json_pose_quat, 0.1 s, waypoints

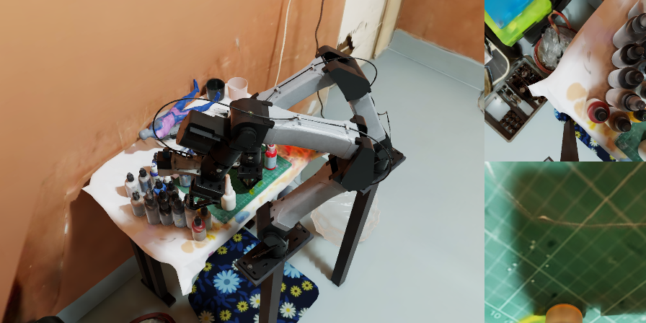R 200 116 28, 1 1 -100, 74 -68 0, 39. L 123 352 236, 30 35 -89, 75 -67 -1, 59. Camera -404 688 1018, 50 -45 -74, -67 -74 0
{"right": {"position": [0.200, 0.116, 0.028], "rotation": [0.004, -0.916, -0.401, -0.008], "gripper": 0.039}, "left": {"position": [0.123, 0.352, 0.236], "rotation": [0.099, -0.887, -0.396, -0.214], "gripper": 0.059}}

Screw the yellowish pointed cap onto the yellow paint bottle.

{"right": {"position": [0.198, 0.114, 0.022], "rotation": [-0.002, -0.916, -0.401, -0.001], "gripper": 0.040}, "left": {"rotation": [0.097, -0.890, -0.393, -0.211], "gripper": 0.060}}
